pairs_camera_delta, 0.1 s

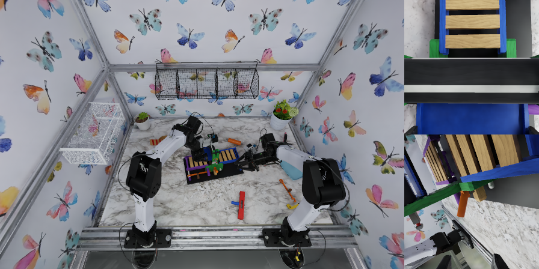R 184 154 863, -86 33 38, 49 72 48, 34. L 11 99 891, 47 48 74, 21 76 -62, 82. Camera 881, 0 -63 -78

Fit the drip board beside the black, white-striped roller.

R: position x=+0 y=+0 z=+0 grip=+1 | L: position x=+5 y=+2 z=+2 rotation rx=+0.6 ry=+1.2 rz=-1.0 grip=-41
